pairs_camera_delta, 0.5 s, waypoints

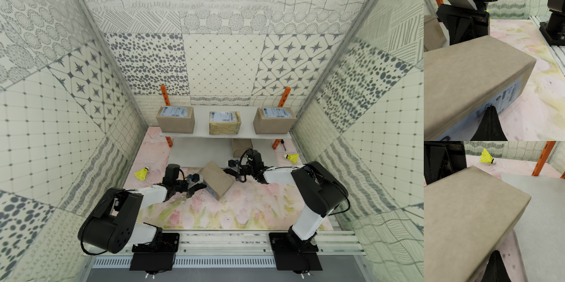R 69 172 762, -91 15 38, 8 -85 53, 0. L -38 236 705, 93 14 33, 11 77 -63, 0. Camera 783, 0 -63 -77

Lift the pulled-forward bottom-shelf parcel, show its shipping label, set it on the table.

R: position x=+15 y=+24 z=-1 rotation rx=+3.1 ry=-5.0 rz=-7.8 | L: position x=+21 y=+23 z=-1 rotation rx=+1.1 ry=+1.3 rz=+0.9 grip=+1
